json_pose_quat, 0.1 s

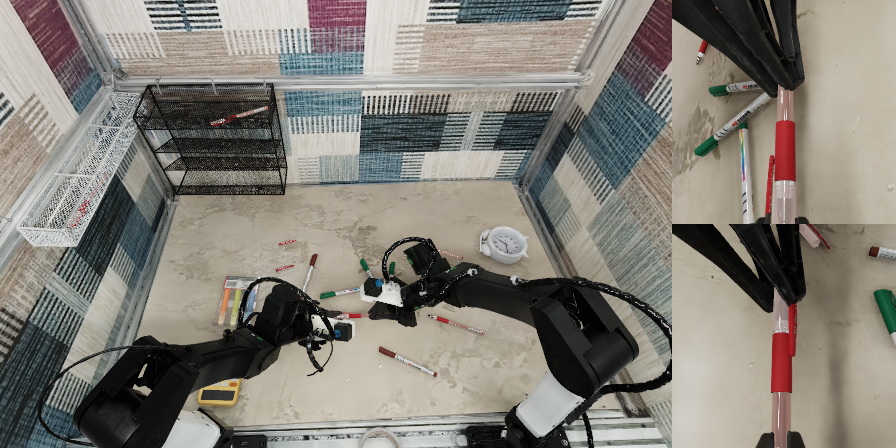R 264 -35 76, -2 74 -67, 100 1 -2, 8. L 259 56 78, 42 -73 -54, -77 1 -63, 12. Camera -113 56 880, 63 -1 -78, -3 -100 -1
{"right": {"position": [0.264, -0.035, 0.076], "rotation": [0.296, -0.647, -0.645, -0.279], "gripper": 0.008}, "left": {"position": [0.259, 0.056, 0.078], "rotation": [0.047, 0.513, -0.710, 0.480], "gripper": 0.012}}

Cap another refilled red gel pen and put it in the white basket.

{"right": {"position": [0.266, -0.032, 0.077], "rotation": [0.295, -0.645, -0.646, -0.284], "gripper": 0.000}, "left": {"position": [0.259, 0.055, 0.080], "rotation": [0.050, 0.508, -0.711, 0.484], "gripper": 0.000}}
